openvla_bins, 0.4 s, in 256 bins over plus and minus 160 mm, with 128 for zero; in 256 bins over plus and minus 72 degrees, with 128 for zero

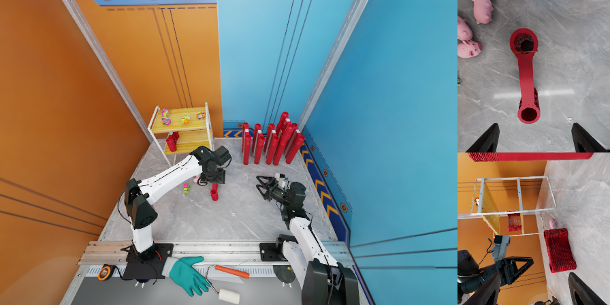R 150 150 695, -72 -40 57, 11 74 66, 70. L -73 145 712, 4 49 87, 100 1 -6, 70. Camera 794, 0 -64 -77

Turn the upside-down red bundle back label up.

129 127 127 129 127 130 192 130 128 129 128 128 128 192
